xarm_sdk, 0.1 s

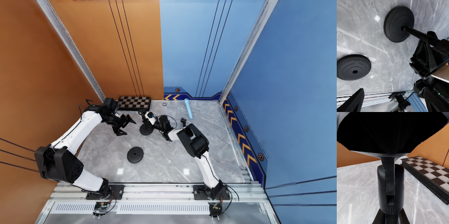R 426 118 120, 43 90 -9, 90 -43 0, 16. L 324 188 183, 14 -48 -87, 61 -65 46, 86. Camera -56 -62 796, 64 0 -77, 0 -100 0
right.set_servo_cartesian([426.4, 118.3, 119.9, 179.1, -84.9, 65.5])
right.set_gripper_position(144)
left.set_servo_cartesian([323.6, 188.0, 183.5, 152.2, 11.7, 36.8])
left.set_gripper_position(784)

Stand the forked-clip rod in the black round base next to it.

right.set_servo_cartesian([425.1, 120.1, 108.1, 181.9, -84.5, 62.3])
right.set_gripper_position(0)
left.set_servo_cartesian([323.6, 188.0, 183.5, 152.2, 11.8, 36.7])
left.set_gripper_position(781)
